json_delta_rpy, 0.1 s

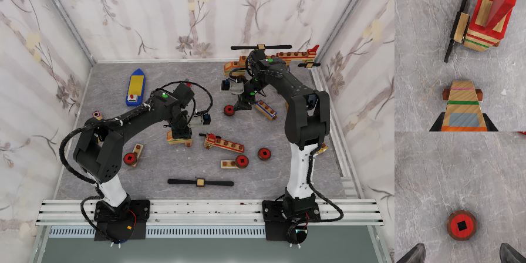R 431 -126 94, 6 49 -87, 100 1 7, 77. L 281 70 85, 4 -27 -96, -99 -12 -1, 31. Camera -127 9 879, 47 2 -88, 1 -100 -2

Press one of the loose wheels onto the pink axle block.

{"right": {"position": {"x": 0.9, "y": -0.3, "z": -2.8}, "rotation": {"roll": -2.3, "pitch": 0.6, "yaw": 1.0}, "grip": 0.80}, "left": {"grip": 0.00}}
